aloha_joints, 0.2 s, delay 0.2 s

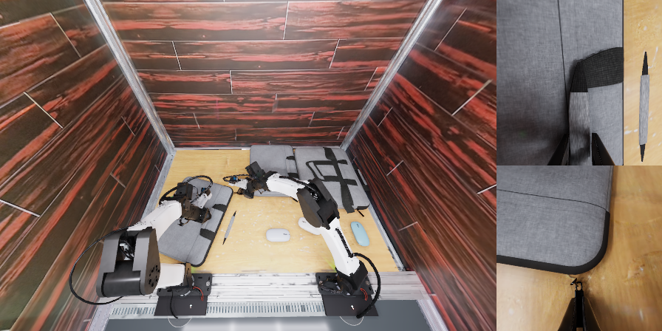R joints 39 138 103 -22 -25 -36, 399 107 17, 11 63 -77, 99 -14 2, 8. L joints 2 83 41 -37 21 20, 256 257 44, 20 -35 -91, -36 -89 27, 19. Camera -46 59 801, 63 0 -78, -1 -100 -1
[0.042, 1.448, 0.724, -0.642, 0.372, 0.348, 0.20, 0.683, 2.410, 1.789, -0.386, -0.437, -0.634, 0.09]

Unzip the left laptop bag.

[0.051, 1.435, 0.706, -0.643, 0.302, 0.353, 0.00, 0.639, 2.529, 1.992, -0.459, -0.521, -0.758, 0.00]
